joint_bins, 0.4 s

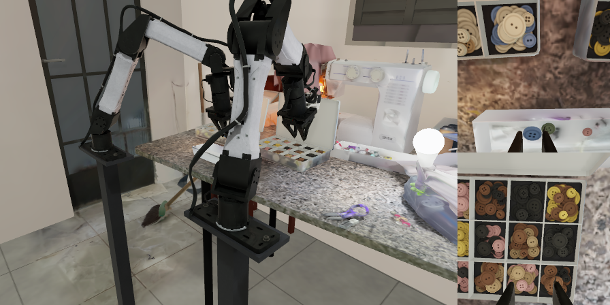R joints 18 104 77 -42 5 16, 403 -196 94, 37 3 -93, 2 -100 -2, 29. L joints -45 116 92 -59 -4 -46, 298 24 73, 13 -3 -99, 2 -100 3, 14. Camera -407 -710 391, 66 67 -35, 71 -70 0

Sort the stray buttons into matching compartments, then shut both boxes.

150 124 128 111 126 151 77 146 127 125 135 124 147 27
